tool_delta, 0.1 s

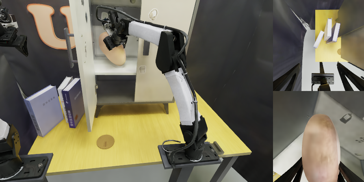R -122 216 856, -32 51 80, 76 -36 54, 66. L -454 193 538, -7 89 45, 99 1 14, 92. Camera 683, 4 52 85, 100 -7 0

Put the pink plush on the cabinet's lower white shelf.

R502499500500500500526 L500500500
